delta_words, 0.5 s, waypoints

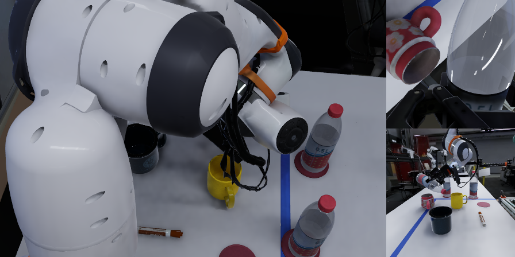R 61 763 686, -32 54 78, -68 -70 21, 66. Camera 938, 0 80 60, 100 0 0

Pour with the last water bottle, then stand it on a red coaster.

R left 50 up 12 near 56 tipaway 1 ccw 34 tipright 8 close 40
